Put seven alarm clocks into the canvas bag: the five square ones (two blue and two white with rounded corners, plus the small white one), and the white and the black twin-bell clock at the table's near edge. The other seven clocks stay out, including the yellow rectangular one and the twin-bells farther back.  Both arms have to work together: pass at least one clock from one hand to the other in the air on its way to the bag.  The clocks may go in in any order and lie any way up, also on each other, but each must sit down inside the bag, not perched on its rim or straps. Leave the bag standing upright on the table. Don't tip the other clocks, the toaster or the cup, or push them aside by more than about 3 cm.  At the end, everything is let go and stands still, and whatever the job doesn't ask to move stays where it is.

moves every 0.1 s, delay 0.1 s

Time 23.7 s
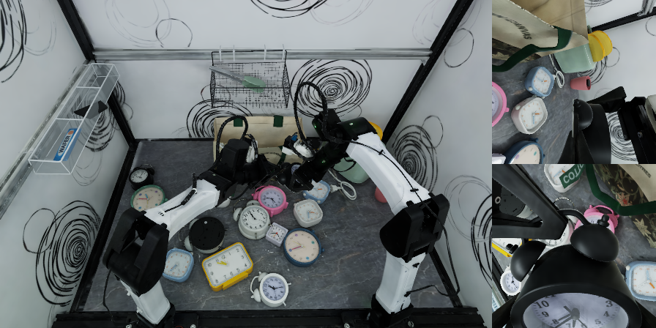C551 R544666370454589504554524581093 L528663379581538545545411493004

R550463488510498503500 L485497513494491499498
R555467488515498503500 L480493520490486496498
R543481482515499501500 L465478543486475489498
R528493480513499498500 L453464561484467482498
R503508471511498496500 L450460567486466479498
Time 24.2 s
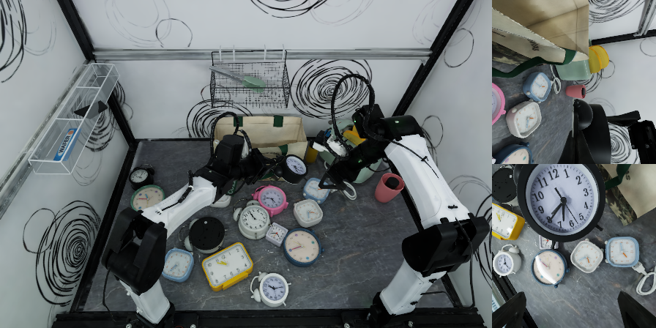C551 R563658363455588515556514582093 L521657388576534555535407509004

R488518466510499494500 L452467563488469480498
R471525455509499493500 L467483545491478485498
R461526451509501494500 L478492531494485491498
R452532453507502494500 L490501516495492496498
R446538457504503494500 L496504508497496500498
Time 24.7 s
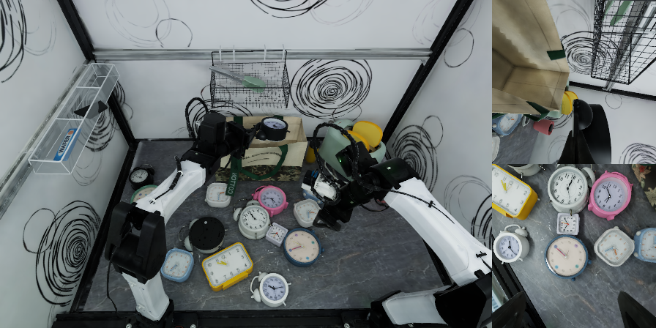C551 R551672337464592514546504589093 L508648405565526572511404525004

R442540460502503494500 L499508503497499502498
R441540460502504494500 L501511501497499504498
R442541461501503494500 L501511501497499504498
R443544461500502493500 L500510502497499504498
R454543471499502491500 L498510502497499504498
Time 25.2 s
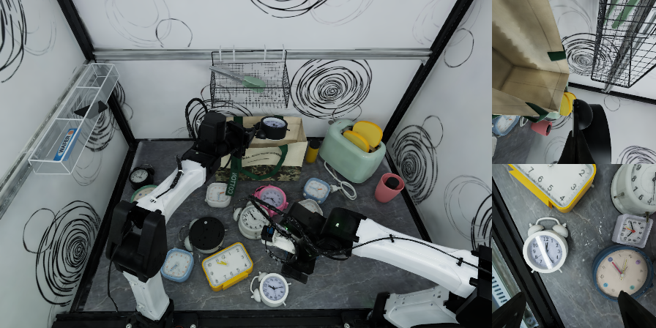C551 R529691312476597507533501594093 L508648405564526572511404526004

R463540479498502490500 L498509502497499503498
R480530490497503492500 L498508502498499503498
R489518496496503494500 L498508502498499503498
R493504501498503498500 L498507502498499503498
R493498503 L498505502499499503498
